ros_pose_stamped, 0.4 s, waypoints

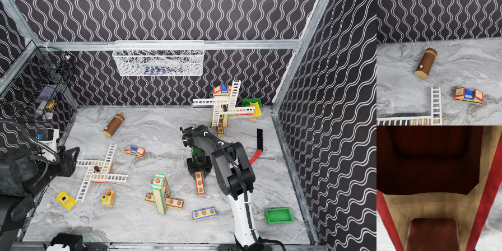R 307 -144 26, -27 -4 -96, 13 -99 0, 45. L 251 280 338, 90 -9 -43, -9 -100 1, 45. Camera -101 -108 914, 62 1 -79, 1 -100 -1
right_pose: {position: {x: 0.3066, y: -0.1444, z: 0.0256}, orientation: {x: 0.988, y: 0.062, z: -0.139, w: 0.010}}
right_gripper: {position: 0.0449}
left_pose: {position: {x: 0.2512, y: 0.2798, z: 0.3384}, orientation: {x: 0.844, y: -0.036, z: 0.534, w: 0.031}}
left_gripper: {position: 0.0454}

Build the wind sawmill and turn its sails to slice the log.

right_pose: {position: {x: 0.3034, y: -0.1419, z: 0.0256}, orientation: {x: 0.988, y: 0.064, z: -0.137, w: 0.011}}
right_gripper: {position: 0.0457}
left_pose: {position: {x: 0.2511, y: 0.2797, z: 0.3385}, orientation: {x: 0.844, y: -0.036, z: 0.534, w: 0.031}}
left_gripper: {position: 0.0457}
